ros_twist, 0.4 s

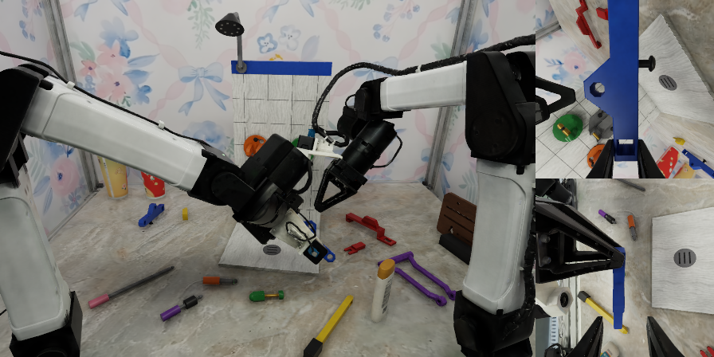R 262 -103 179, -22 62 -75, 93 -11 -36, 39. L 247 -25 162, 78 -29 -56, -26 66 -70, 20. Camera -317 18 484, 92 -2 -40, -2 -100 1

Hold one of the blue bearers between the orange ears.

right_twist: {linear: {x: 0.000, y: 0.001, z: 0.001}, angular: {x: -0.01, y: 0.00, z: 0.00}}
right_gripper: {position: 0.040}
left_twist: {linear: {x: -0.002, y: 0.000, z: -0.002}, angular: {x: 0.00, y: 0.01, z: -0.01}}
left_gripper: {position: 0.007}
